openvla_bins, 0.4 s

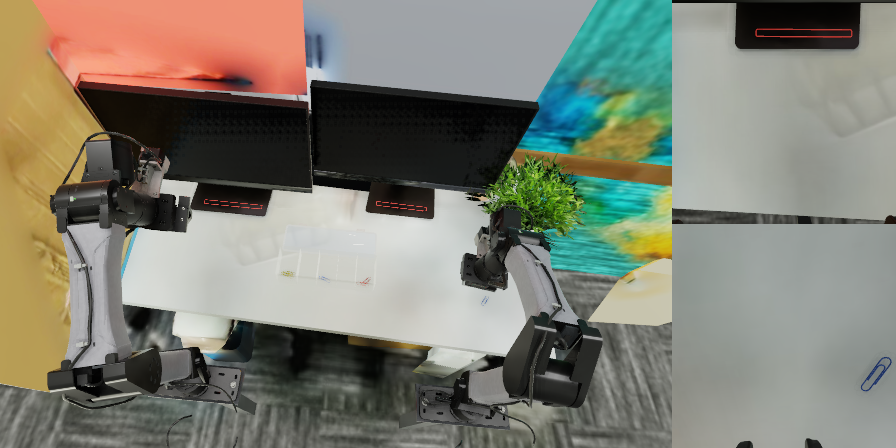R 333 143 940, -8 42 90, 97 24 -3, 25. L -345 -23 770, 0 3 100, 100 9 0, 91. Camera 966, 2 -51 -86

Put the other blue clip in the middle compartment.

153 143 144 120 141 151 72 128 128 128 128 128 128 254
